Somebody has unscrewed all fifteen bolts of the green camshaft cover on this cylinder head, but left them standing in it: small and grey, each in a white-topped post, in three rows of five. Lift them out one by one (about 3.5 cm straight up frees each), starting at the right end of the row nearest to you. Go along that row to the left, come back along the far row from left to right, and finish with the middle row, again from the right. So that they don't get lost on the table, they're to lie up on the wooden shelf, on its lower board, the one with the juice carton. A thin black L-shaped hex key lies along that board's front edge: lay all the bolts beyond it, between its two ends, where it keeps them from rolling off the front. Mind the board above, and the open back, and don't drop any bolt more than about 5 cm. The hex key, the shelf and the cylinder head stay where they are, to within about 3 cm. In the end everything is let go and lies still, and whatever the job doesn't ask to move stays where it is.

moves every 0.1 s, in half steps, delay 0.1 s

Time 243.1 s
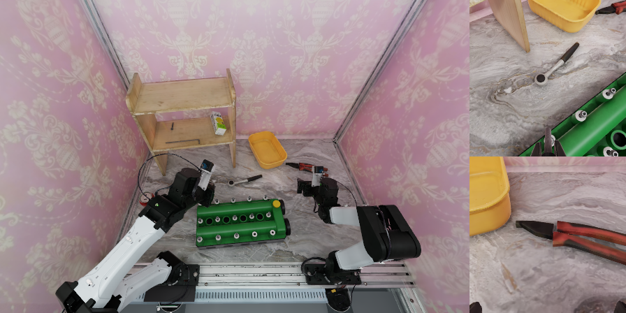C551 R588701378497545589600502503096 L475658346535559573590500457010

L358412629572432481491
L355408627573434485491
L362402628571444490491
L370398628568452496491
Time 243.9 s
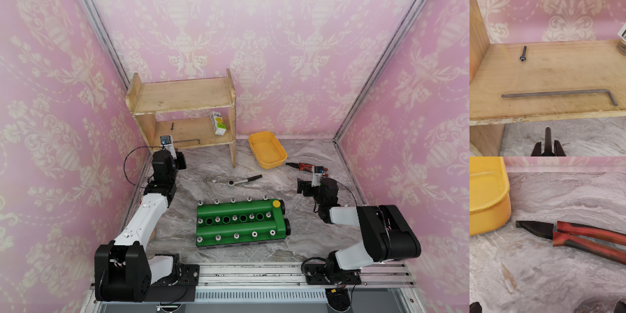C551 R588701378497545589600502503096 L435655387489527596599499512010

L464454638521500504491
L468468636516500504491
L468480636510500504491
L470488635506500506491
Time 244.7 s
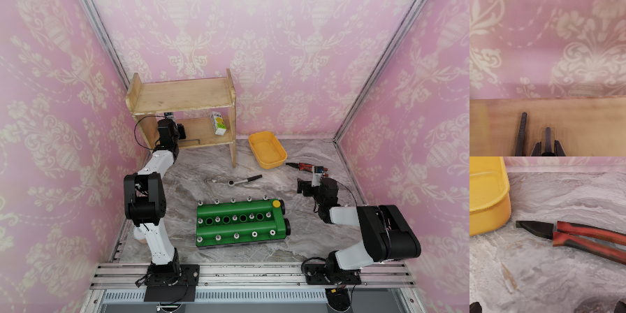C551 R588701378497545589600502503096 L427659432487527595599498514010

L474496527
L480490514
L485488504
L485488504
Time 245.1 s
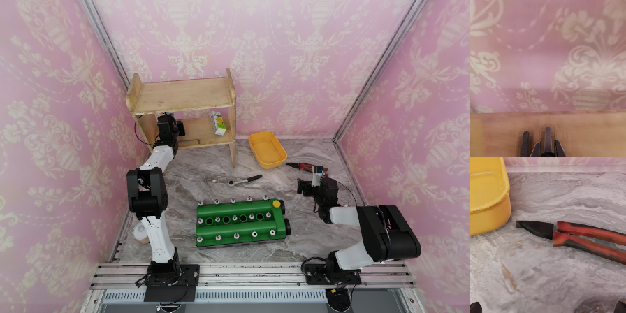C551 R588701378497545589600502503096 L425660435487528595599498514010

L485488504
L485488504
L486488503
L492490503
L497492503
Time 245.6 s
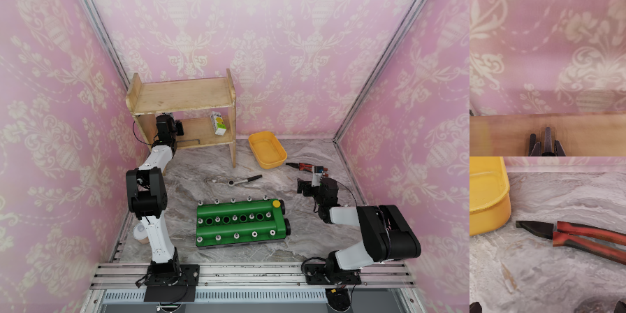C551 R588701378497545589600502503096 L424659435487528595599499514010

L501492501
L501494501
L501494501
L501494501
L501494501
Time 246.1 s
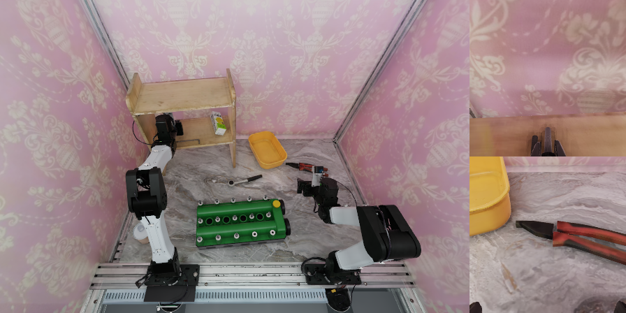C551 R588701378497545589600502503096 L423659435487527595599500514010

hold
hold
hold
hold
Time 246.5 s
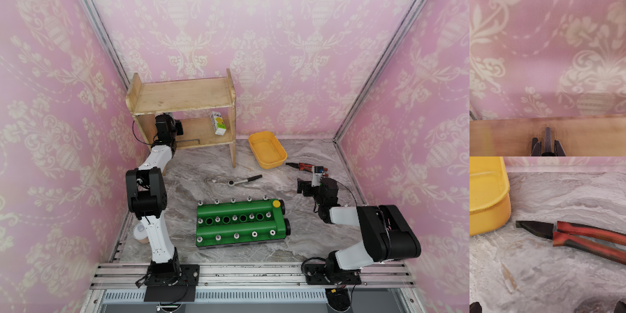C551 R588701378497545589600502503096 L423658436487526596599500514010

hold
L500490500499498499521
L500480500499498499521
L502466477503498500517
L505466455503498500500
L510474421503498500500
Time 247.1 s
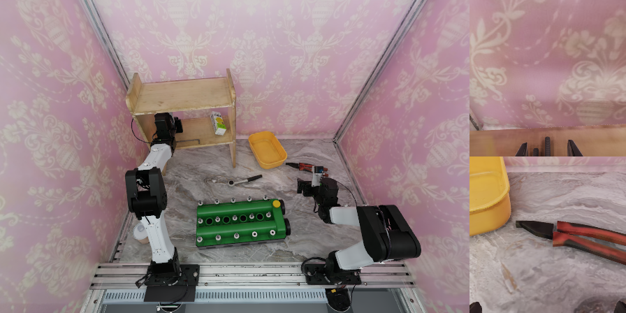C551 R588701378497545589600502503096 L423656435487525596599500514029

L513460395507496501500
L515454364508496500500
L520460344508496500500
L544496325496506499500
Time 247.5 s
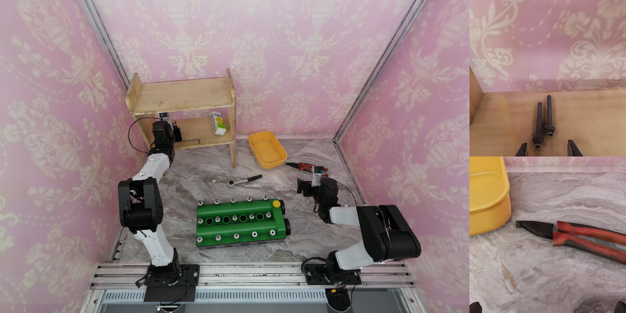C551 R588701378497545589600502503096 L425655416486526595599500514029

L564528317484516499500
L582554315469530498500
L595574313455542498500
L606568319448552499500
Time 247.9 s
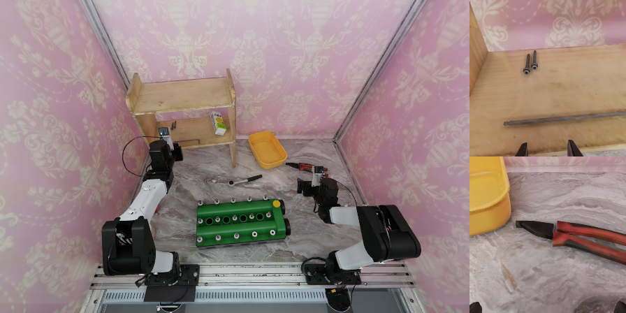C551 R588701378497545589600502503096 L433656392493531595600500507029

L617564319442560502500
L620566319439564508500
L619574314435566512500
L609574322435564518500
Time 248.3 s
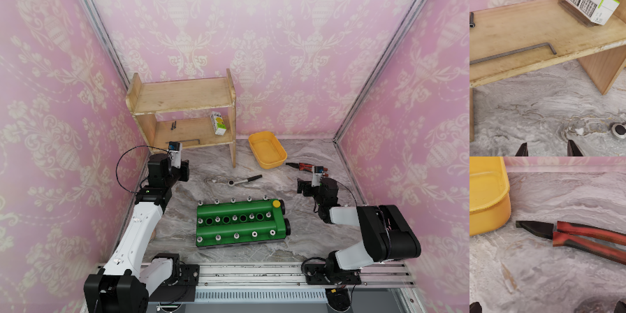C551 R588701378497545589600502503096 L450658368518548586598501479029

L598566327438560524500
L592560336444556529500
L590560342447554532500
L587560350454550533500
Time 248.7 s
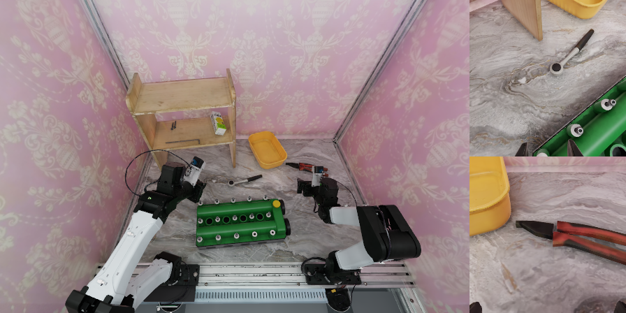C551 R588701378497545589600502503096 L470663346539569561584500446029

L583562360460546536500
L586572371468540536500
L587578381475536531500
L575582400483532526500
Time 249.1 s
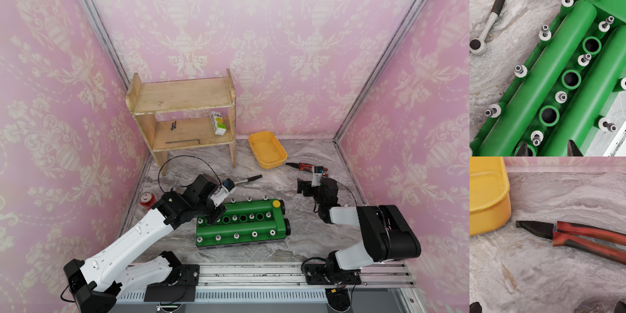C551 R588701378497545589600502503096 L491671324544584534561500420029

L562586416489528520500
L535592447493516513500
L516594469496510507500
L496582487497502506500
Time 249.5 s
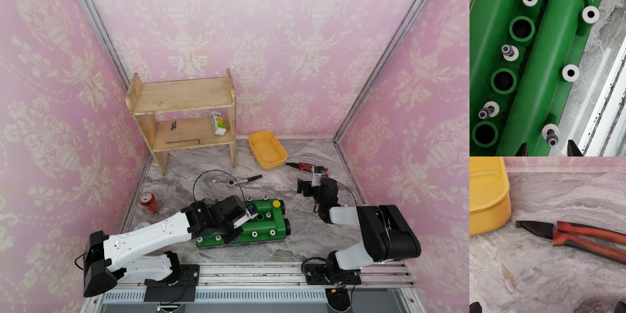C551 R588701378497545589600502503096 L503684311541589520544500410029

L486568492497498506500
L486542495
L486526495
L486518495
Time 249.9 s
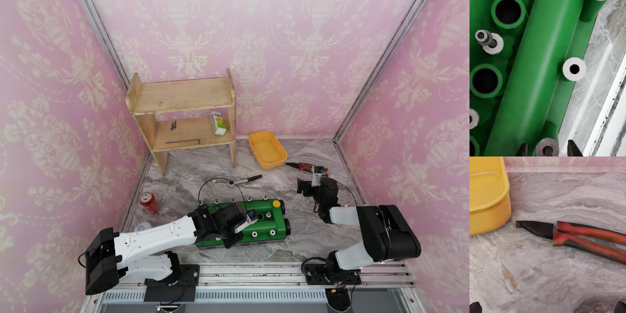C551 R588701378497545589600502503096 L504693310540590519543500410029

L483518492497498506500
L479520490496498507500
L477520489494498509500
L479516490496498507500
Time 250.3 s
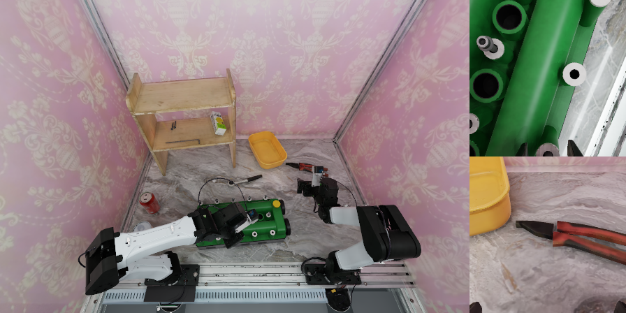C551 R588701378497545589600502503096 L504693311541589519543500410029

L484510493497498506500
L489506495
L491500497
L496498499
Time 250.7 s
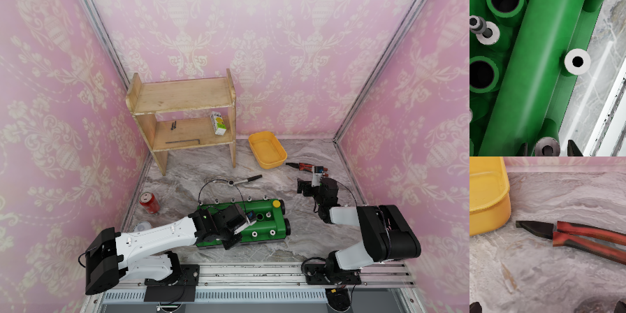C551 R588701378497545589600502503096 L502695310538591518544499410029

L497498500
hold
hold
hold
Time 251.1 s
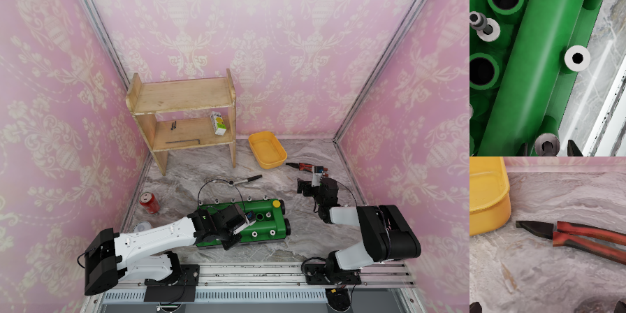C551 R588701378497545589600502503096 L502695310538591518544499410029

L500500500500500500470
L500500500500500500470
L500500500500500500489
L500500500500500500491
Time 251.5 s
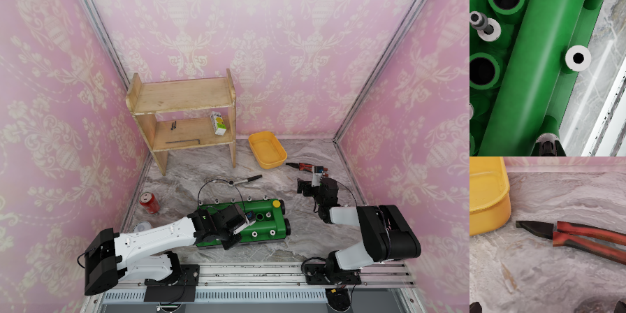C551 R588701378497545589600502503096 L502695310538591518544500410010

L500500500500500500491
L500500500500500500491
L493478496499500504491
L484454493496500507491
L482428496497496506491
L479414499499494507491
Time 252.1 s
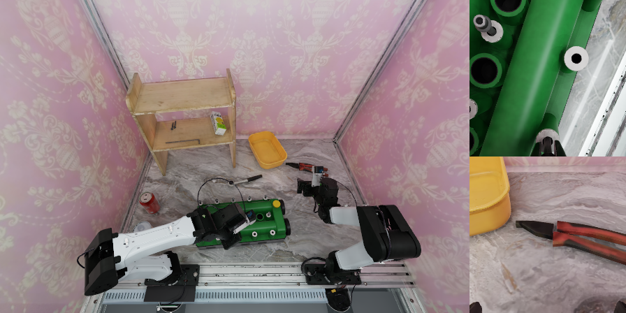C551 R588701378497545589600502503096 L502690310537591518544500410010

L470408510501490499491
L466402523504486493491
L451402559512474476491
L441400590521464464491
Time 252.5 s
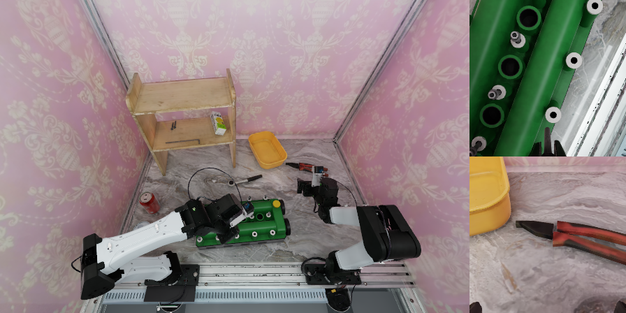C551 R588701378497545589600502503096 L498677312539589522549500413010

L421404619532450459491
L416404630542444454491
L409412640550436457491
L402418644556432460491
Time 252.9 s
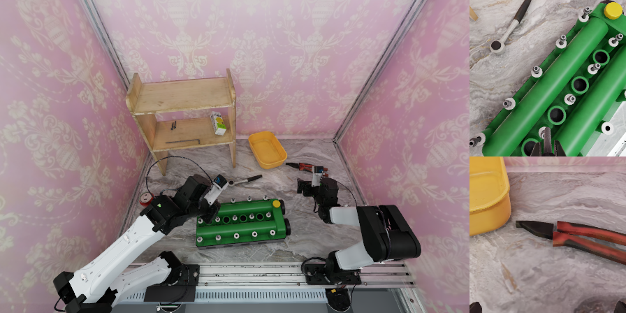C551 R588701378497545589600502503096 L482663330543575550576500435010

L399418644562432465491
L395412646567430468491
L390404645575430475491
L383396646579428479491
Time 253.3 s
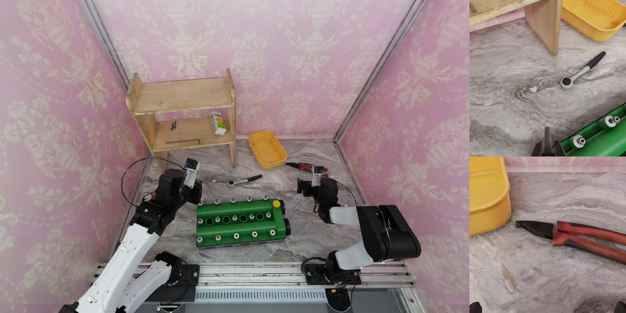C551 R588701378497545589600502503096 L463658349526555580595500469010

L382388647580432486491
L378380649579436490491
L399412653562458496491
L419440653545476499491
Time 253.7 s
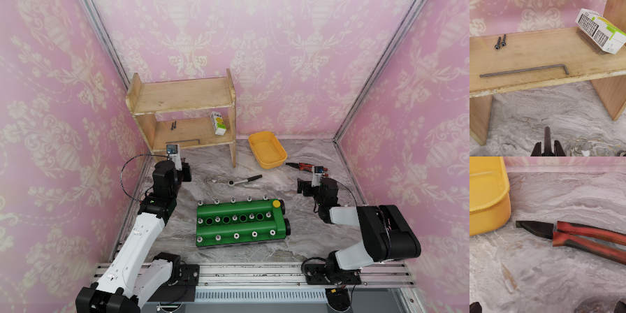C551 R588701378497545589600502503096 L445651371497529596600500503010

L440454651533490501491
L454446653527498501491
L468446653524502501491
L475458652520502503491
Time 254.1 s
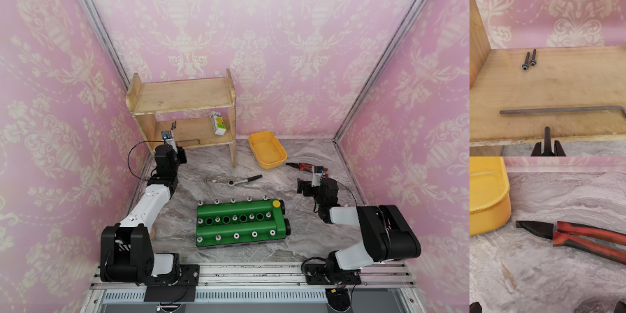C551 R588701378497545589600502503096 L434655395486526596599499514010

L480480647511504503491
L480498647504504504491
L477500633501504504491
L476504619497504503491
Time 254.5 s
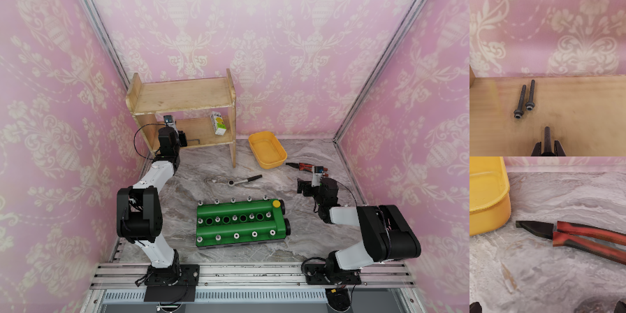C551 R588701378497545589600502503096 L431656418486525596599498515010

L477506587
L478506565497502503491
L484506537
L490502524
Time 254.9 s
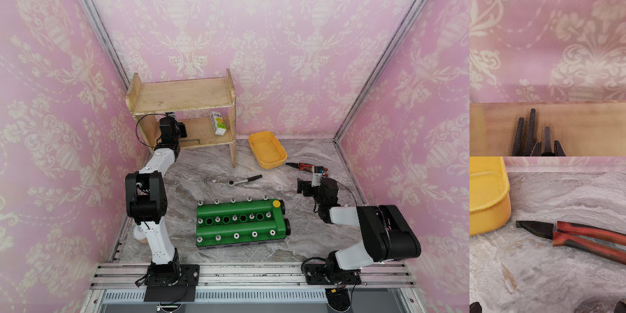C551 R588701378497545589600502503096 L428658431486528595599498515010

L493498516
L493494516504502504491
L493492516504502504491
L493492516504502504491
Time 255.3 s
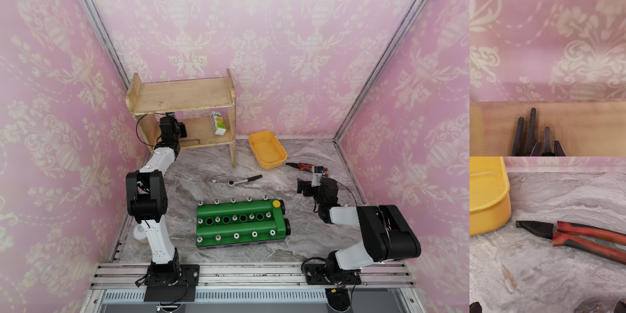C551 R588701378497545589600502503096 L428659432486529595599499515010

L493492513506502503491
L494496509
L497494506
L501492504
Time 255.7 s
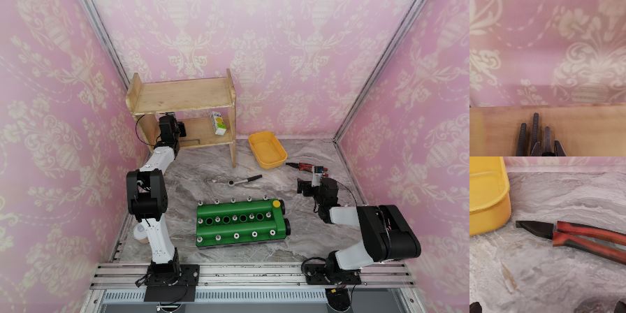C551 R588701378497545589600502503096 L427659433486528595599500515010

L503492503
L501492501
L501496501
hold
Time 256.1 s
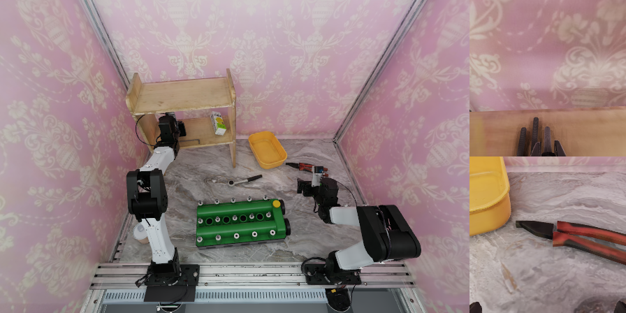C551 R588701378497545589600502503096 L427658433486527595599500514010

hold
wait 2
L501490499500500500521
L501480499500500500521
L504468479503500500517
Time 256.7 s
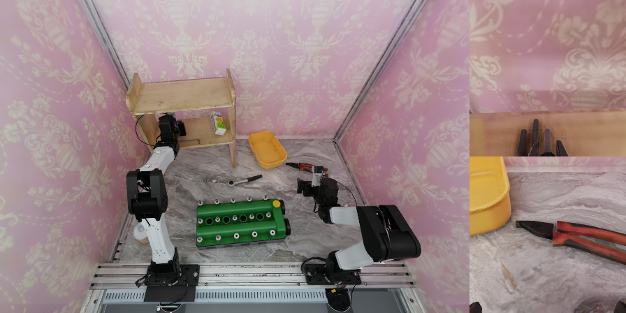C551 R588701378497545589600502503096 L427657434486526596599500514021

L508466455504498501500
L512470419
L514460391506498500500
L518462361506496500500
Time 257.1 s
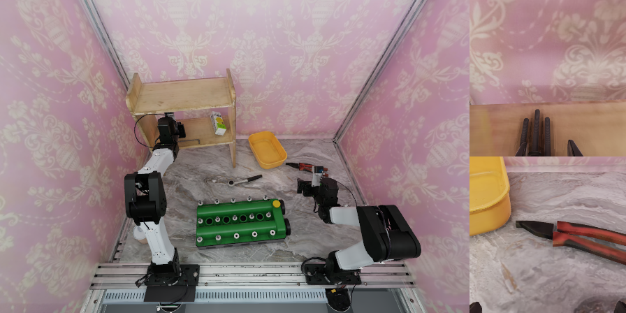C551 R588701378497545589600502503096 L427657428486527595599500514030

L523476341504496501500
L547514320487512499500
L565546312473526499500
L581564305458540498500
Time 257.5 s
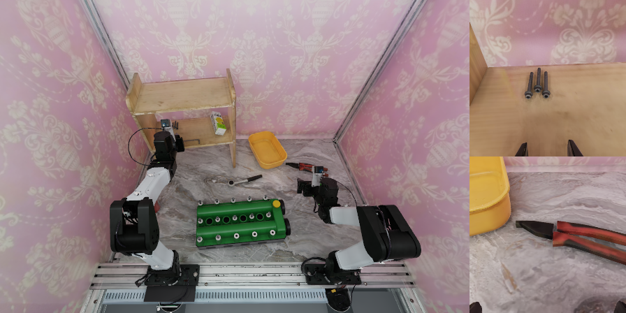C551 R588701378497545589600502503096 L431655403488528595599500513030

L595582299446552498500
L603576299438560501500
L606570296435566504500
L603574296429568510500
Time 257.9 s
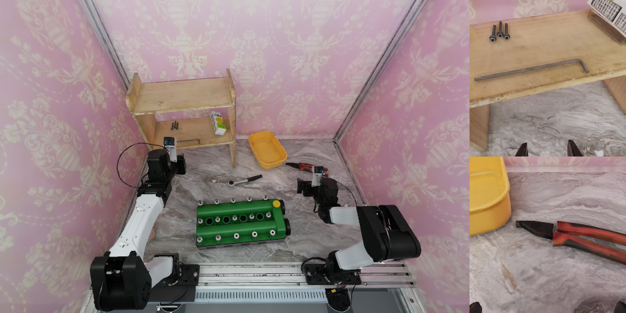C551 R588701378497545589600502503096 L443657376509543590600501490030

L597576291428570514500
L583574299431564522500
L571570304435558529500
L565578312438550532500
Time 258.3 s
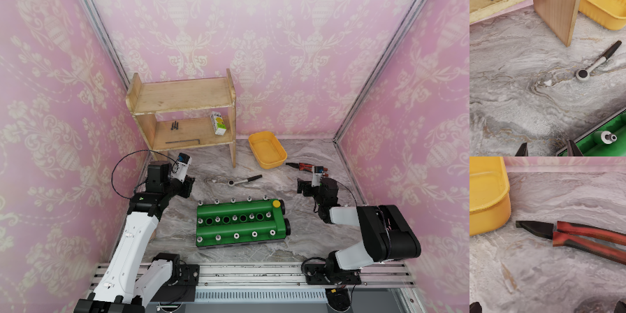C551 R588701378497545589600502503096 L458662350531566569591501458030

L558582322441542535500
L558584339454536536500
L557578358465530533500
L551584382478528526500
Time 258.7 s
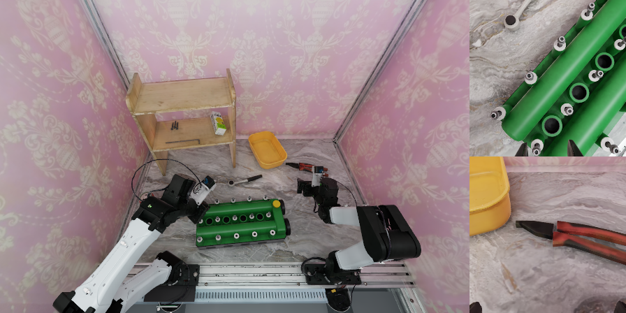C551 R588701378497545589600502503096 L475670325539583540571501430030

L542594402485524521500
L520604436489516514500
L512600464496510507500
L494586486496502504500
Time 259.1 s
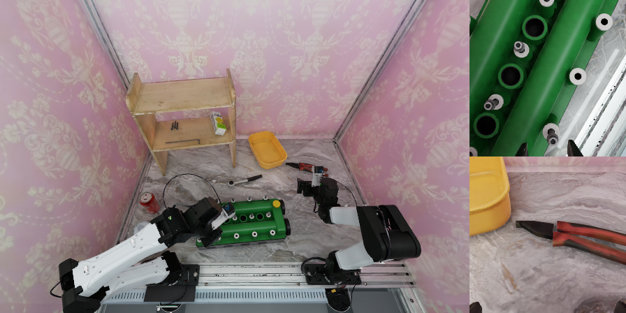C551 R588701378497545589600502503096 L485684310538589525555500416030

L487570490496498504500
L489540492
L489524492
L489514492
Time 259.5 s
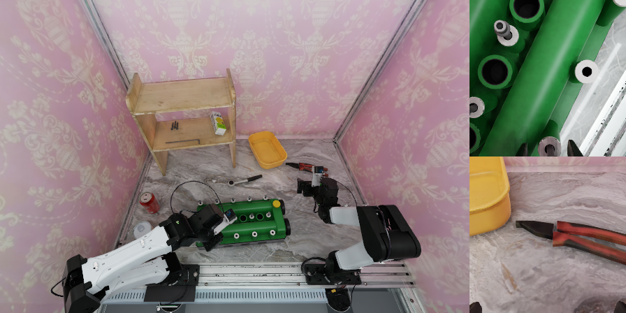C551 R588701378497545589600502503096 L485693309537590524555500416030

L484516490
L483516489497498506500
L483516489497498506500
L489512492497498506500
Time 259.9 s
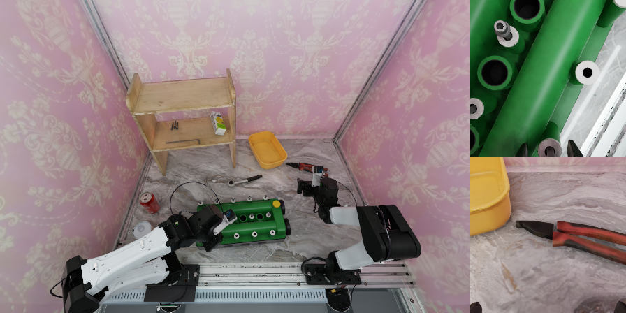C551 R588701378497545589600502503096 L485693309537590524555500416030

L490508493497498506500
L491506494
L493504499
L494502500
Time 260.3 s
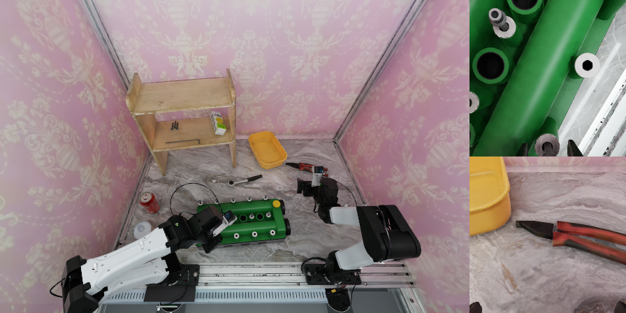C551 R588701378497545589600502503096 L484694308536590523555499417030

hold
hold
hold
hold
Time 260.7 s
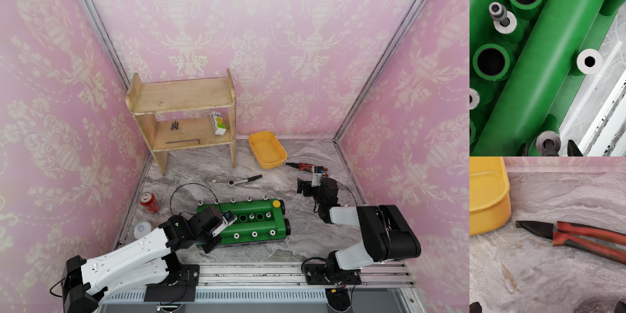C551 R588701378497545589600502503096 L483694308535591523556500417030

hold
L501500501500500500470
L501500501500500500470
L501500501500500500489
L501500501500500500491
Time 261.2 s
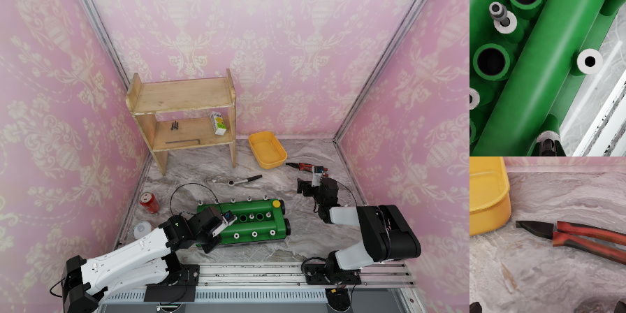C551 R588701378497545589600502503096 L483694308535591523556500417010

L501500501500502500491
L501500501500502500491
L496478496497500503491
L489458492496502504491
L487432493496498504491
L483418495497496506491
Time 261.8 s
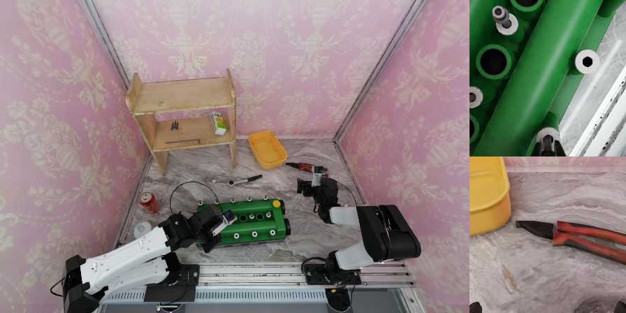C551 R588701378497545589600502503096 L483691308534591523556500417010

L483406506501494496491
L485400519507494487491
L474390564519480471491
L469380601532472459491
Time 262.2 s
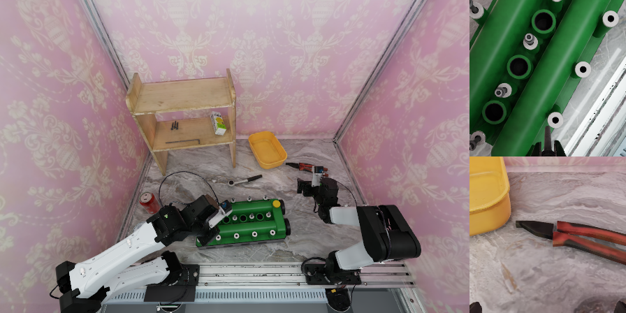C551 R588701378497545589600502503096 L482677311536589527560500420010

L450390632543454456491
L443398645550444454491
L432402651562438459491
L420404657567432465491
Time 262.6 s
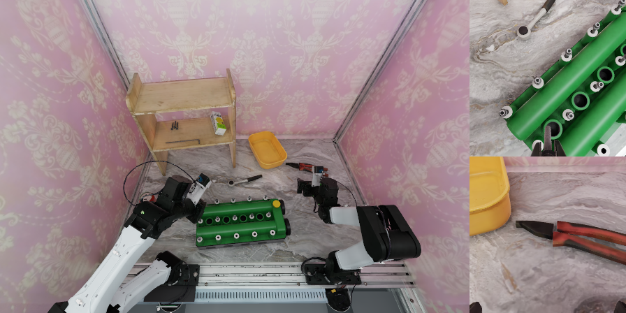C551 R588701378497545589600502503096 L469663331537575555583500445010

L416406653573432471491
L410398653579428473491
L408392650583428478491
L403386651586428480491
